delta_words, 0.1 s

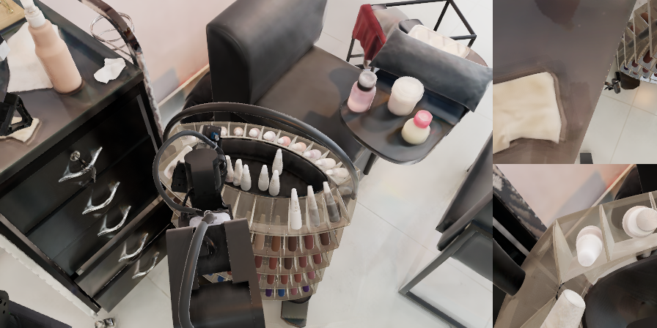R -116 753 494, -26 45 85, 92 38 8, 13. L -396 526 435, 14 89 43, 95 0 -33, 92. Camera 1522, 0 84 54, 100 0 0

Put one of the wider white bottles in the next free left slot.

R left 1 up 1 away 1 tipaway 1 tipright 1 open 13 L right 0
